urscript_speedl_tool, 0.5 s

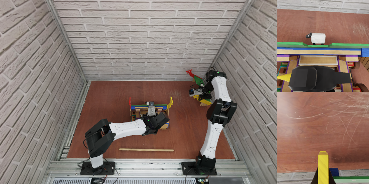R 469 768 558, -8 100 2, 4 -1 100, 6. L 86 752 424, 2 57 82, 100 -2 -1, 9. Camera 903, 0 78 63, 100 0 0

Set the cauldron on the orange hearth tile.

speedl(in_tool([0.000, 0.000, 0.000, 0.00, 0.00, 0.00]), a=5) # right
rq_move(255) # right
speedl(in_tool([-0.001, 0.000, 0.001, 0.00, 0.00, 0.00]), a=5) # left
rq_move(255) # left
